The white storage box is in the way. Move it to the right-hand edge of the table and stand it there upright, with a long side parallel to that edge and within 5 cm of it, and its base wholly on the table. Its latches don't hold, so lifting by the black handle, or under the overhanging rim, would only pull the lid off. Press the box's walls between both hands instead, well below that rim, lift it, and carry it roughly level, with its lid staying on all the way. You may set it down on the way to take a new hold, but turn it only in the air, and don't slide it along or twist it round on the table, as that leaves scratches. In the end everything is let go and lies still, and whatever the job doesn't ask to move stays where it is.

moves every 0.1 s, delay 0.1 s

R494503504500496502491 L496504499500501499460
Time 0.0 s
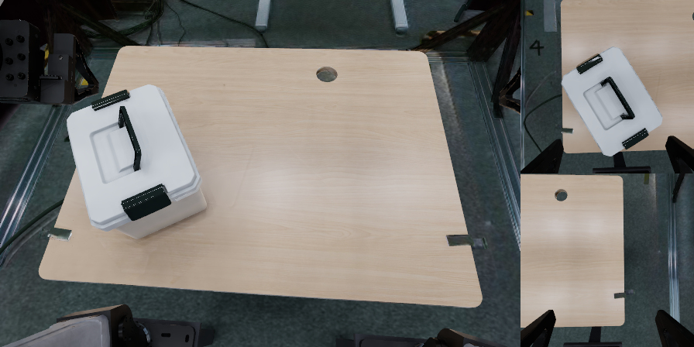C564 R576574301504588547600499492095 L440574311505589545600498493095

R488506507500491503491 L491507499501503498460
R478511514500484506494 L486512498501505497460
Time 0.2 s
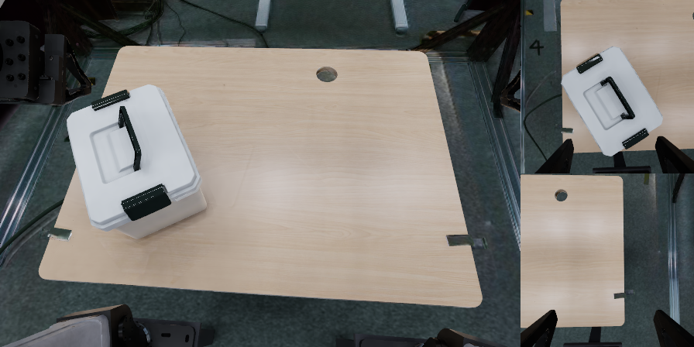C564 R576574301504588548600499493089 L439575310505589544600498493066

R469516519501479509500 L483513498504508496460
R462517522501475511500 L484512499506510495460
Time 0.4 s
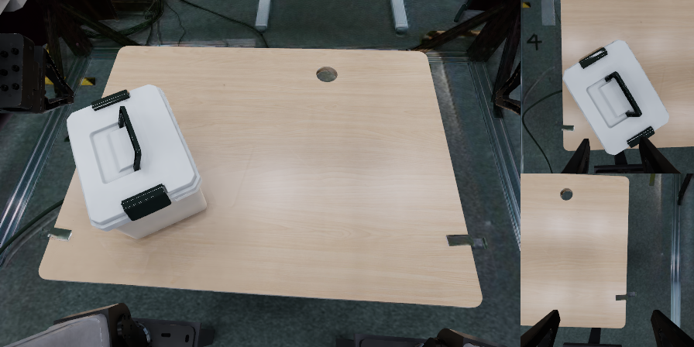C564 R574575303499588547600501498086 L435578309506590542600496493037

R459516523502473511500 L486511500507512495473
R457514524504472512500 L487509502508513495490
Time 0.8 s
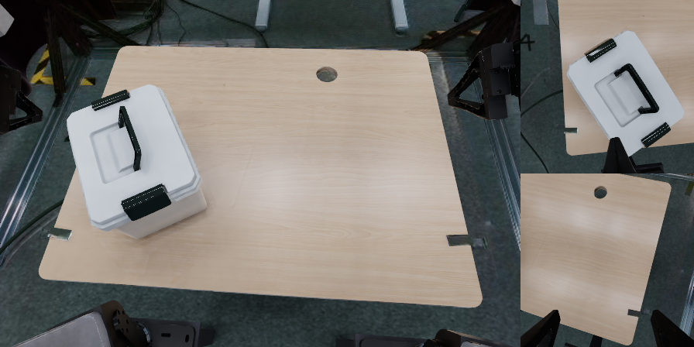C564 R564581309480587545597511522086 L428584307513589543599491489000

R455514521505473513500 L487512501508514495500
R454514519505472513500 L487513502508513495500
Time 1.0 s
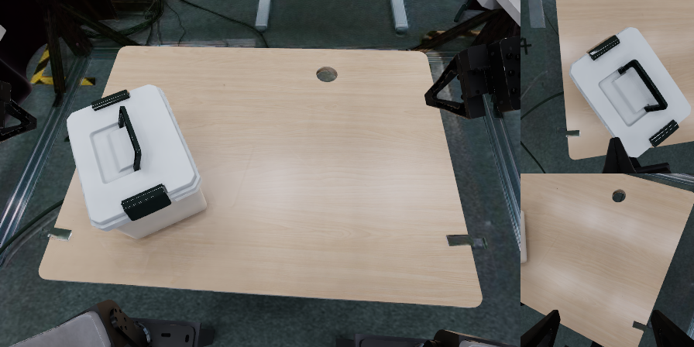C564 R558584313471586543593515533086 L425587306516588545598489485000

R454514518505472513500 L486515503508513494500
R454514518505472513500 L486516501508512494500
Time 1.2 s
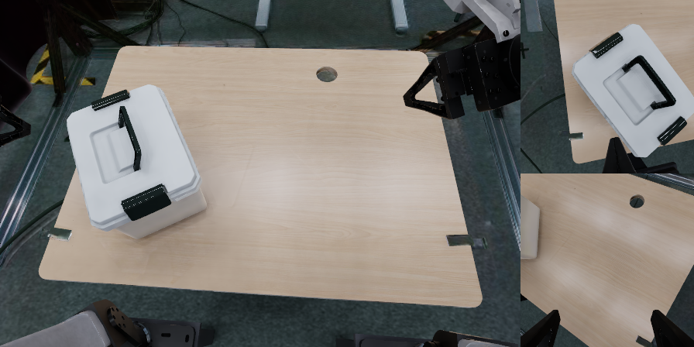C564 R552587316461583540587519544086 L421589306520587545597488481000

R454515516504472513500 L486515501509512494500
R453516514504472514500 L486515500510512494500
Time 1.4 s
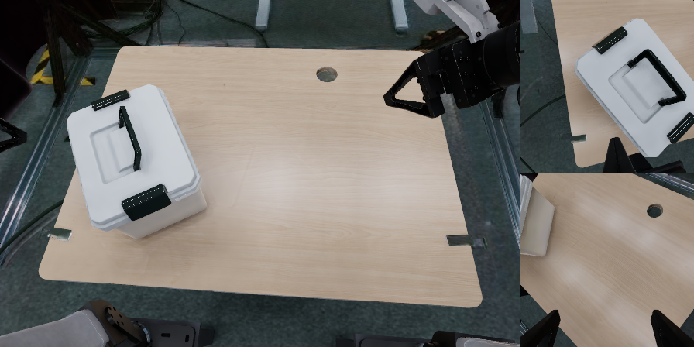C564 R547590319453581535580523555086 L418593305524586546596485478000

R453516512505473514500 L487516499510512494500
R453515511505473515500 L487517498510511494500
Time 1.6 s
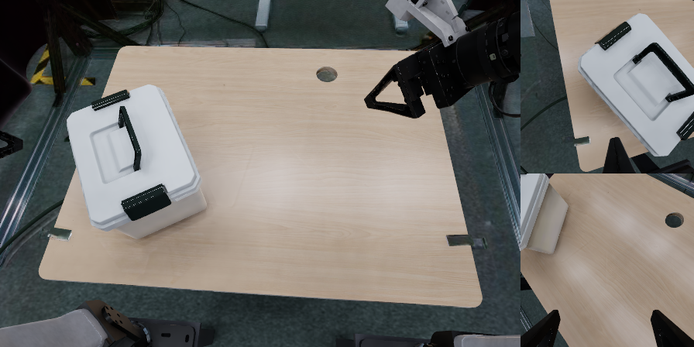C564 R541594322445578529571526565086 L414596304527584547595484474000

R454515510506473515500 L488518498510511494500
R454517509505473515500 L488518498511511494500
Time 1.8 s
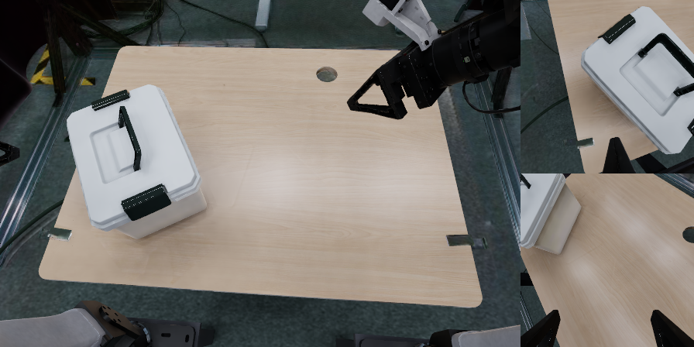C564 R535597324437574523562529573086 L411599303531582548594482470000

R454516510506473516500 L489519498511511494500
R453514510507474516500 L491521498511510493500
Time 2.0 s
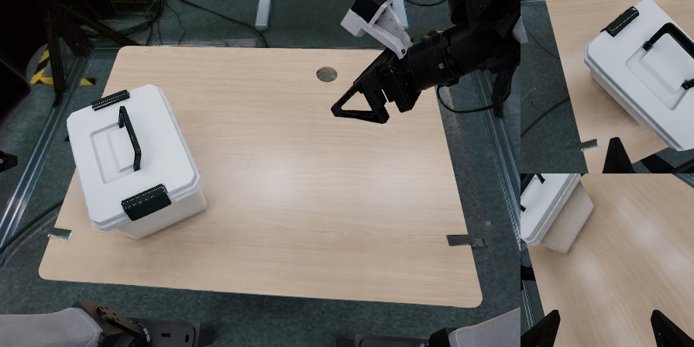C564 R529602326431571515550531580086 L408603302534580549592481467000

R453512509508474517500 L493522498511510493500
R465504504507481514500 L498514500510508494500
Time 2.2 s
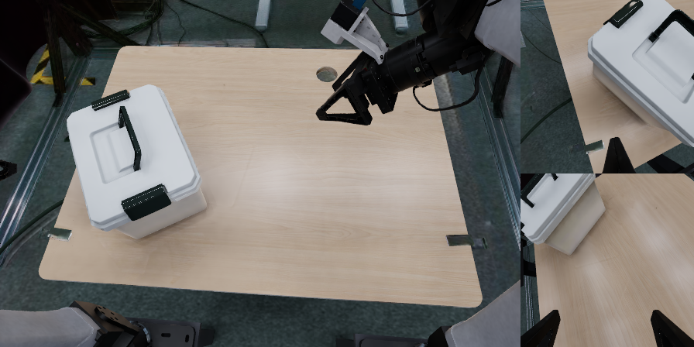C564 R523607328426567508538532587086 L405607301538578550591480462000

R465505503507482514500 L500514500510508494500
R464507503506482515500 L501515500511508494500
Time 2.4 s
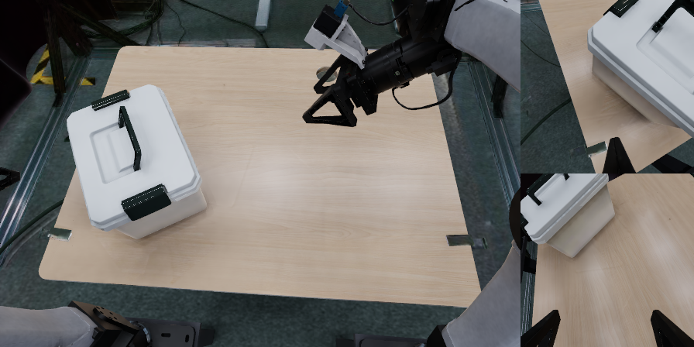C564 R518610330422563503528531591086 L404611300541576551589479459000

R468506503505484513500 L501514500510506493500
R464512502504483514500 L503517501509506492500
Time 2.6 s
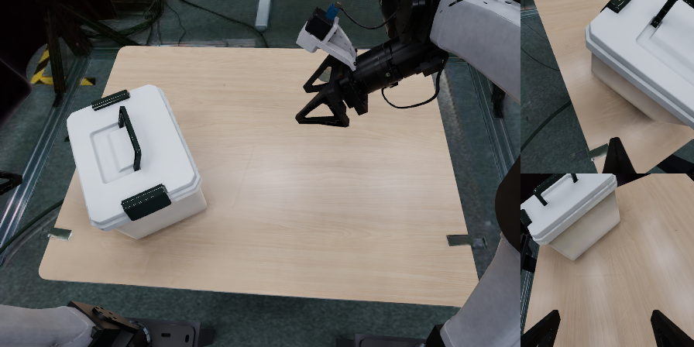C564 R514612331419559499520528594086 L403614299544574551587479455000

R463512500504483515500 L505517503510507493500
R466508501504485514500 L507514503509506493500
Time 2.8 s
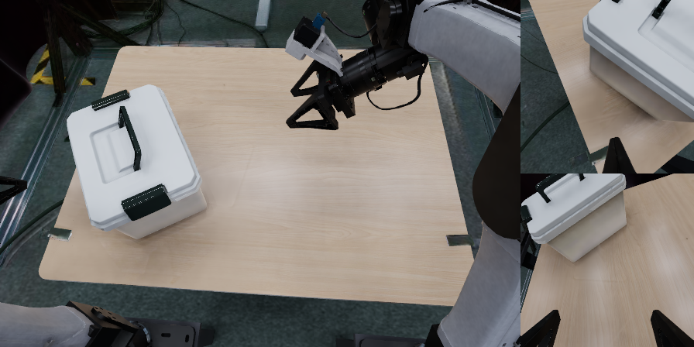C564 R509615332417556494512527596086 L403618299547571552585479452000

R464511499503484514500 L509516503509506492500
R462512498504484515500 L511516504510505492500
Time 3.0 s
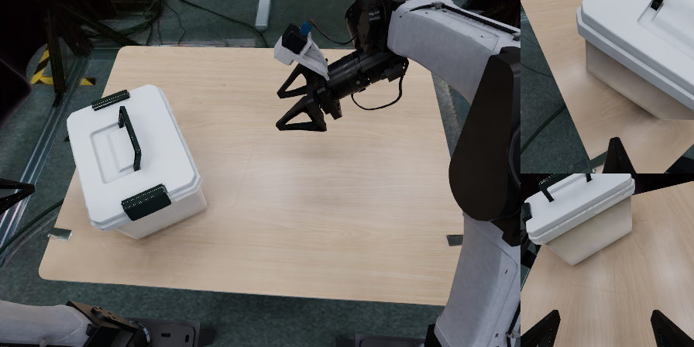C564 R504618333416553489503525597086 L403621299551569551583478448000

R465510497503485514500 L512514504509505492500
R462513493501485514500 L514514505509504492500
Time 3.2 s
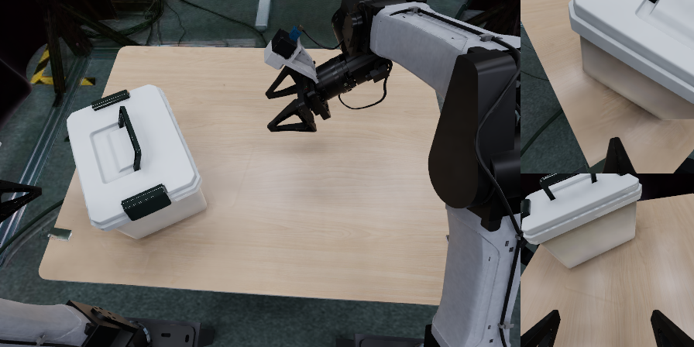C564 R499621335414549485494520598086 L404625299554567551580478445000

R460513492501485515500 L516512507509504492500
R462512492501486514500 L517511508508504492500
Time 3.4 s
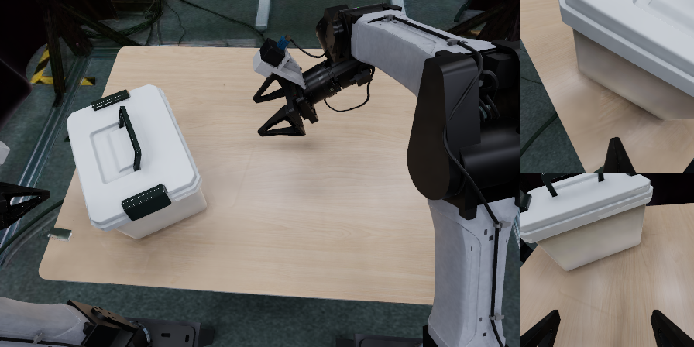C564 R494625335413546480486517598086 L406628299556565552579477442000

R460513488500486514500 L519510509508504492500
R459512486500487514500 L521509510508505492500
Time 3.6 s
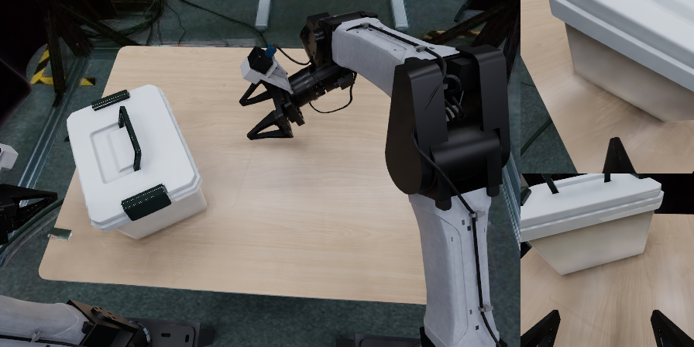C564 R488628335413542475478512597086 L407630300559562552577477440000

R460510486499488514500 L522508509507504491500
R470506486497491511500 L517504507506502492500
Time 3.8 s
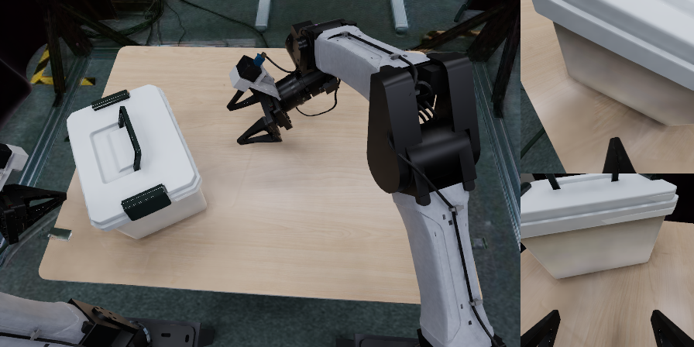C564 R482631335413539470471508595086 L410633301561560551575477437000

R475503487497492510500 L515501506506501492500
R479501487496493508500 L514499506505501493500
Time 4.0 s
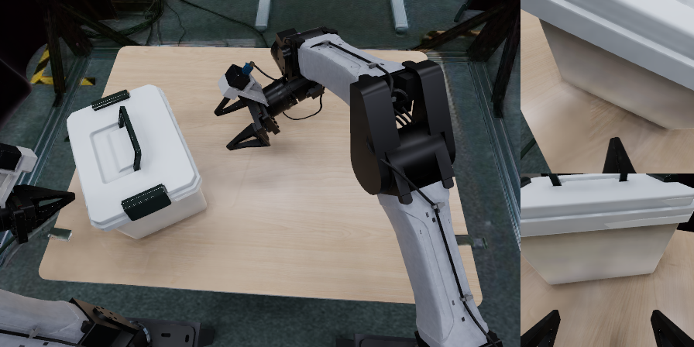C564 R477633334413536467466504594086 L412635301563559551573477435000

R479500487496494508500 L515499506505501493500
R480502484494494507500 L516499505504501492500
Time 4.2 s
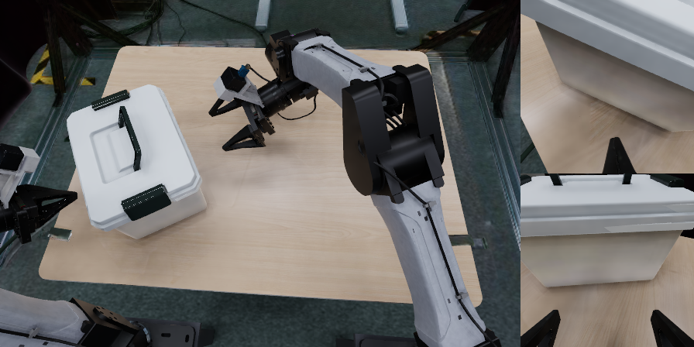C564 R475634334413534465463501593086 L413635302564558551572478434000

R483502484493495506500 L514499504503500492500
R485501487494496506500 L512498504503500492500
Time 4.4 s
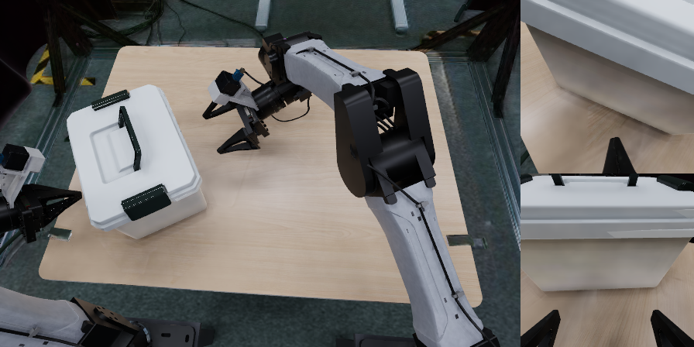C564 R472635332413533463460499592086 L414636302565557551571479433000

R488501488493497505500 L512498503503500493500
R488500489494497505500 L512497503503499493500
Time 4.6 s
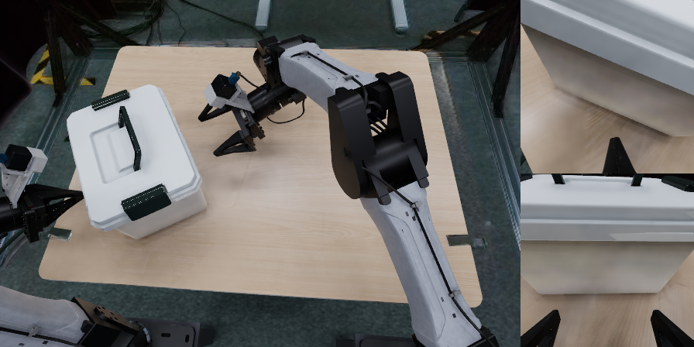C564 R470635332413532462459499591086 L415636302565556551571478433000

R488501489494496505500 L512497503502499493500
R487501489494496505500 L511496503502499493500
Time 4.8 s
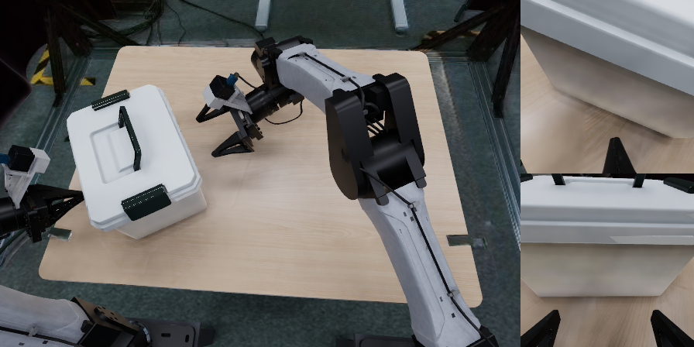C564 R469635331413531461458498591086 L416637302566556551570479432000

R491501489493497504500 L509495503502499493500
R494500488492498502500 L509495502502499492500
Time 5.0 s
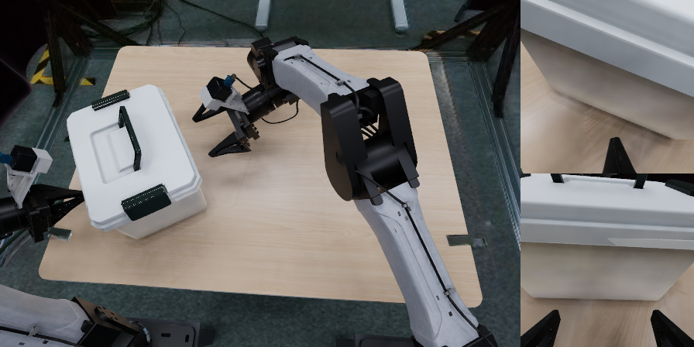C564 R467636331414530460457495590086 L416637303566556551570479432000

R496498489492499502500 L509495502502499492500
R497498490492499502500 L509495502501499493500
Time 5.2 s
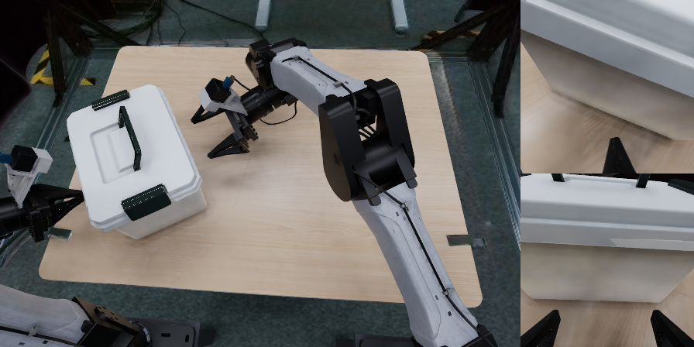C564 R467636331414530460456495590086 L416637303566555551570479432000

R497498490492499502500 L508494502501499493500
R497498490492499502500 L508494501501499493500
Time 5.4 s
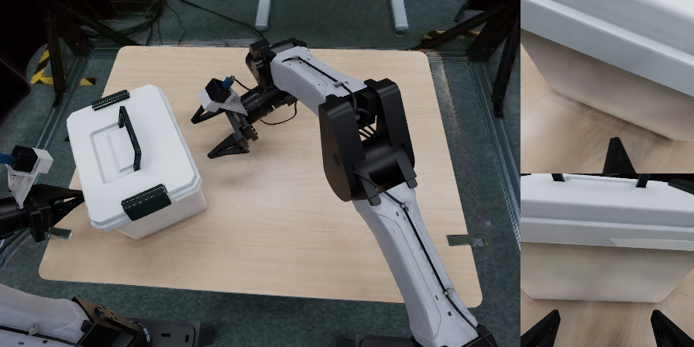C564 R467636331414530459456495590086 L416637303566555551570479432000

R497499490492499502500 L507494500501499493500
R498501492494499501500 L506496500500499495500
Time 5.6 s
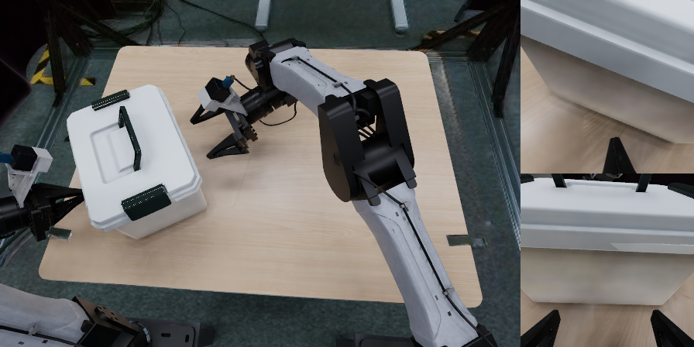C564 R466635330413528458456497590086 L417637303567553551570478432000

R499502495496500500500 L504497499500499497500
L502498499
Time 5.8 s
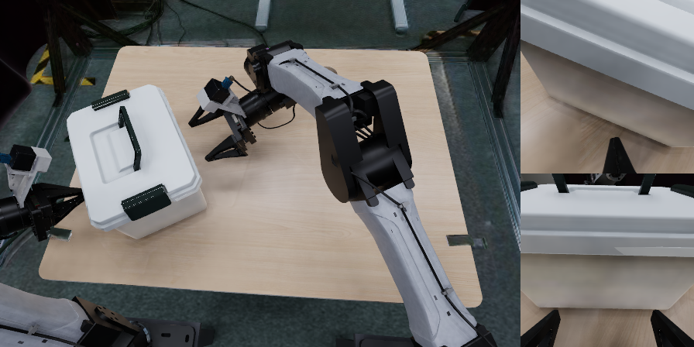C564 R466636329414526457455500590086 L418636303568551552569477432000

hold
R501498502
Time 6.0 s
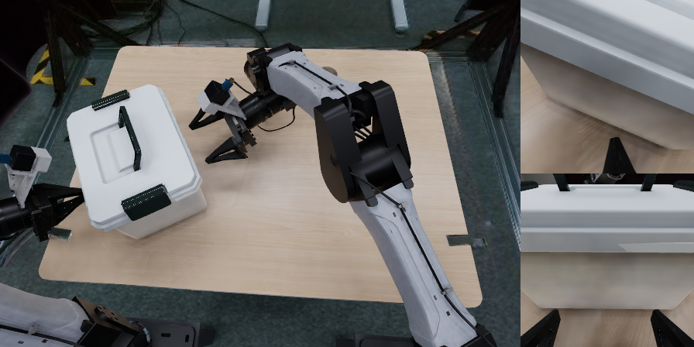C564 R466636328414525456455502589086 L418636303569550552569476432000

R500497503
R500497502
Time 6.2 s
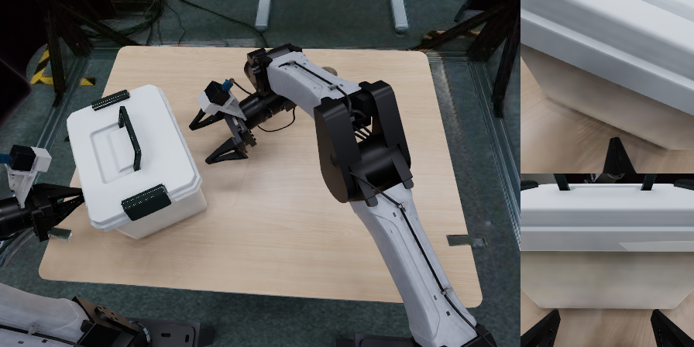C564 R466636328414525456455502589086 L418636303569550552569475432000

R500497502
R500497502
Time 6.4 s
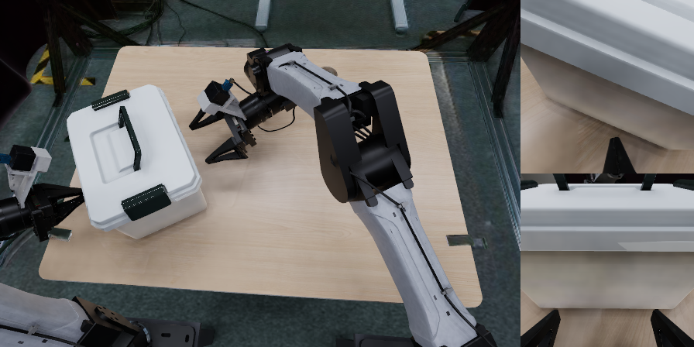C564 R466637328414525457455502590086 L418636303569550552569475432000

R500496502
R501496501
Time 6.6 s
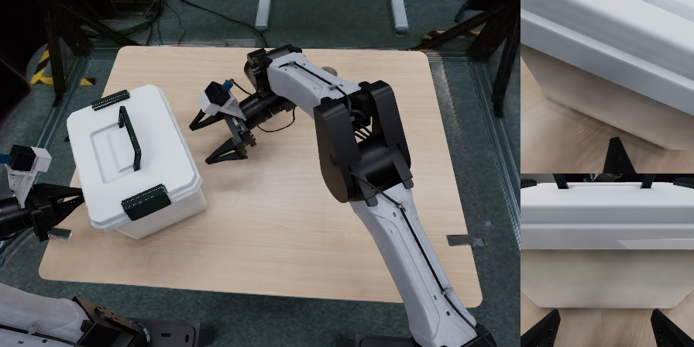C564 R466637328414525457456502590086 L418636303569550552569475432000

R492495498 L507499505
R483495495 L515499510
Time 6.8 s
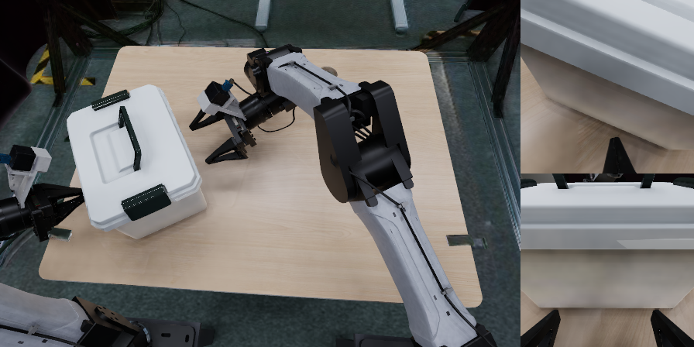C564 R466637328413525457456502590086 L418636303569550552569475432000

R479493493 L518498512
R476490494503499501500 L514497514
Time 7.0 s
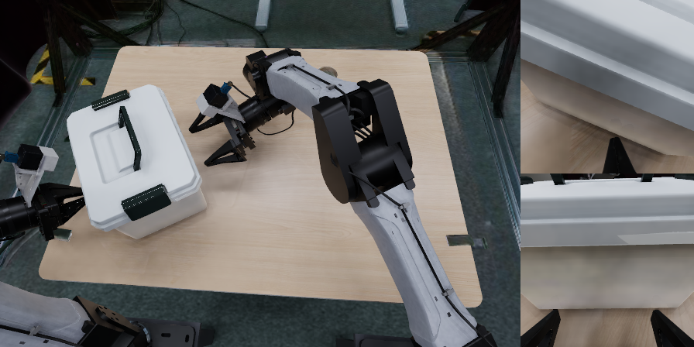C564 R464638327414525457456504590086 L422636304570550550568474431000

R479487494504498503500 L508495512502498499500
R482487494503498504500 L507494509502498497500
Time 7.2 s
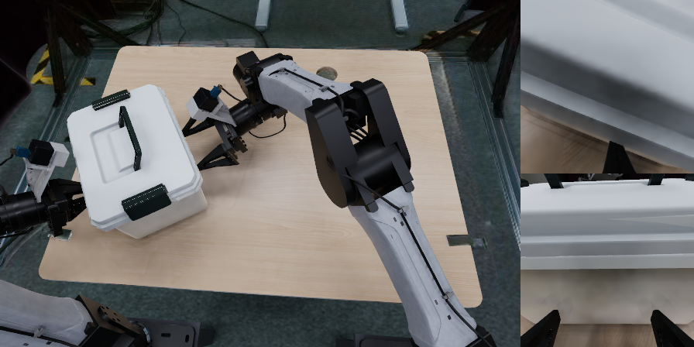C564 R461638325414525456455504589086 L425636305570551550568474431000

R487488493502497503500 L507494507502498496500
R487488492502497503500 L508494506502499495500
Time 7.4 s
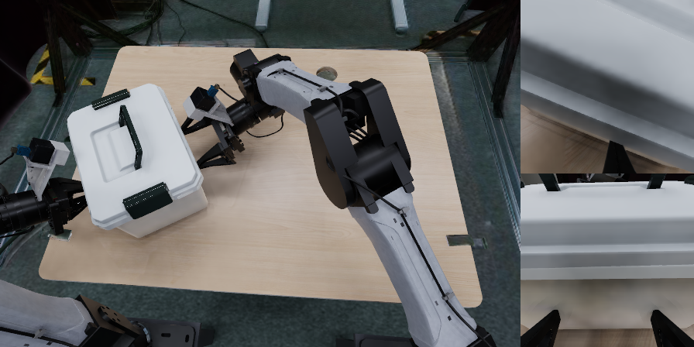C564 R460637325414525456456503590086 L425636305569551551569474432000

R485487489502496504500 L510492506502500494500
R483486487502495505500 L512491506502500494500
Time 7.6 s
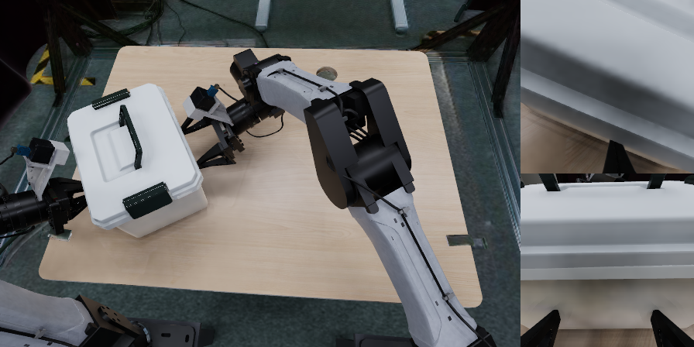C564 R460637325414526457456503590086 L425636306569551551569474433000

R481476484501494506500 L515484506502500491500
R479466481501494507500 L517476506502499489500
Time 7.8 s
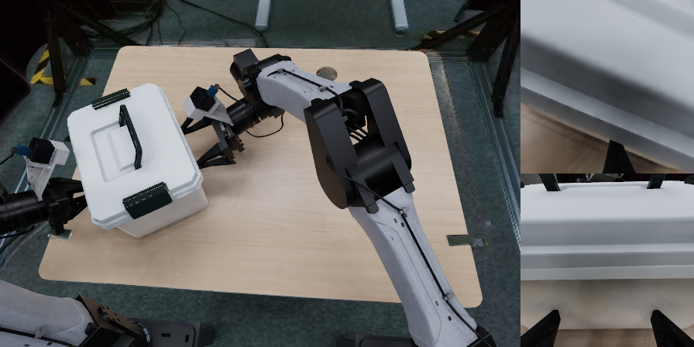C564 R460637325414526457456503590086 L425636306569551551569474433000

R479456480500493508500 L519464506502500488500
R479446480500493508500 L520454506503500487500
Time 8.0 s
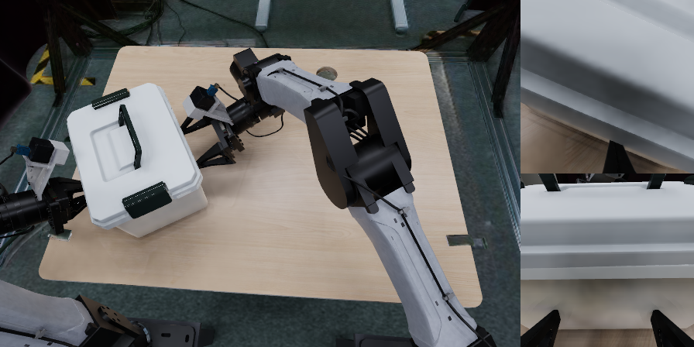C564 R460637325414526456456504590086 L425635306569551551569474433000

R483441481502494509500 L524448507503501487500
R488440481504495509500 L527449508504502487500
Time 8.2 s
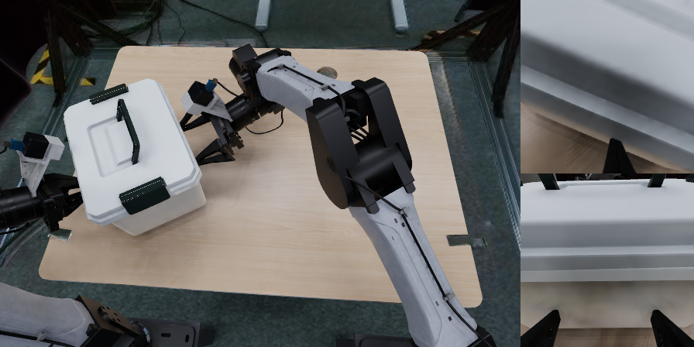C564 R460634326414526456456504590086 L424631306569552551569475433000

R498446481505497509500 L536457509504505486500
R506454482505499508500 L543465511504507485500
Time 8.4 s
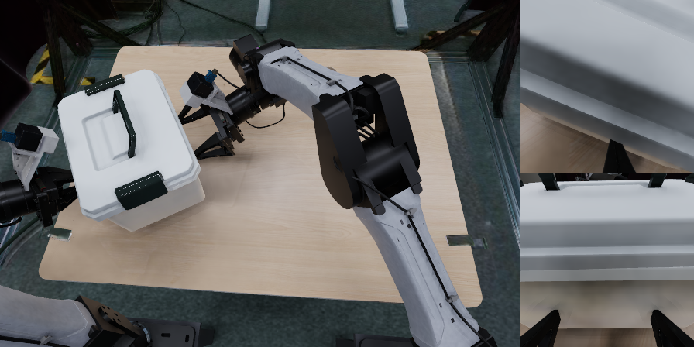C564 R461628326413525458457503590086 L426627307569552551568476431000

R515466482505500506500 L550473512504510484500
R519475484506501506500 L554476514504511483500
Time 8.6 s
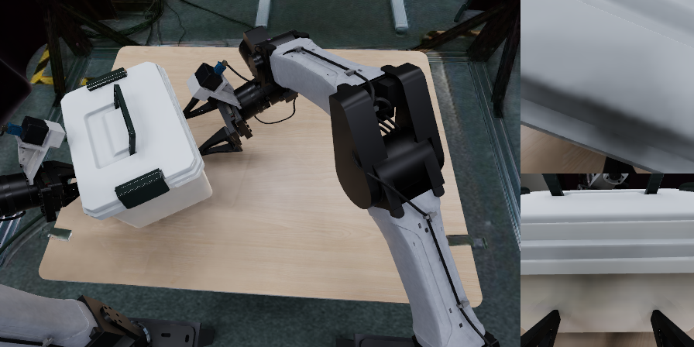C564 R466623326412525461460502592086 L430625307572551546564476427000

R514481484506500505500 L548477513504508483500
R515485484506501504500 L549477514504508483500
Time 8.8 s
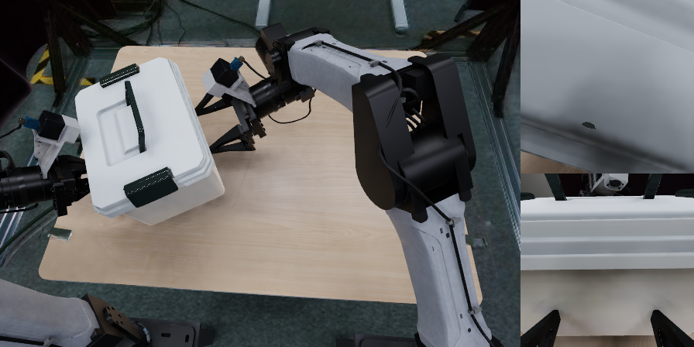C564 R473621325410526464464503593086 L436625309576550541558475422000

R517486485506501503500 L550478514505509483500
R514487485506500503500 L547478514505508483500
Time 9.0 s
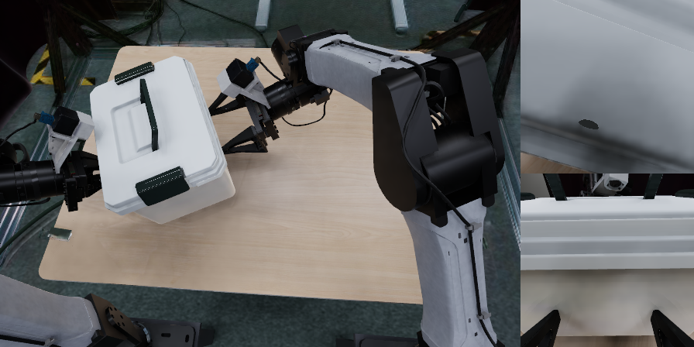C564 R478621325409526468468504595086 L441625310579550536553475419000

R516486486506501502500 L549477515505509482500
R519488485505501502500 L552477515504509481500
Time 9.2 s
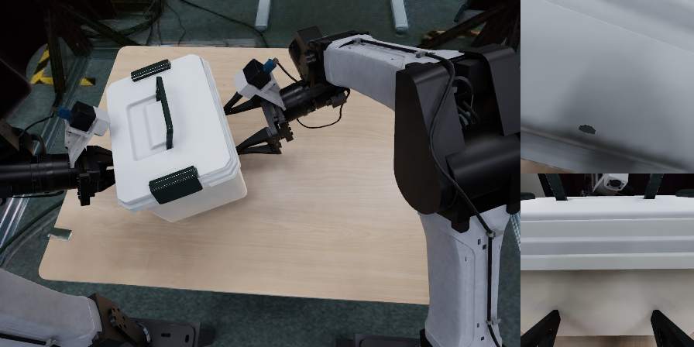C564 R484621324408527472472503596086 L446624311581549532548476416000

R515489485504501501500 L549478514503509481500
R517489487505501501500 L551476515504509481500
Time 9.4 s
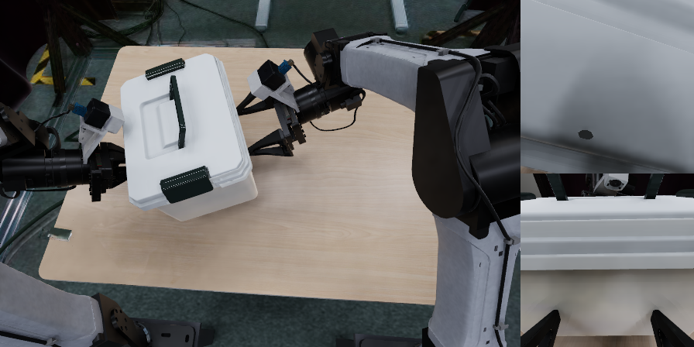C564 R490620324407528476476504597086 L451625312584548527542475413000

R519490488505501501500 L554476515503510481500
R515490488505501501500 L550474514503509481500
